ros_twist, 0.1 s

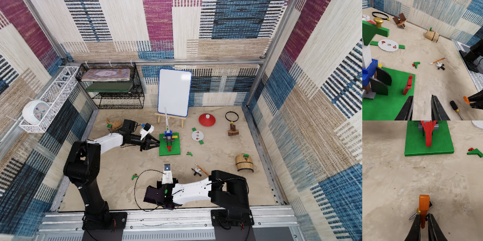R 180 9 59, 75 7 -66, 5 -100 -6, 7. L 352 65 123, -6 -96 -28, -94 -5 35, 25. Camera -107 -65 902, 62 -1 -78, -2 -100 -1

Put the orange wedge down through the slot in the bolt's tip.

right_twist: {linear: {x: 0.027, y: 0.002, z: 0.030}, angular: {x: 0.08, y: -0.59, z: 0.04}}
right_gripper: {position: 0.000}
left_twist: {linear: {x: -0.132, y: -0.014, z: -0.012}, angular: {x: 0.33, y: 0.39, z: -0.07}}
left_gripper: {position: 0.024}
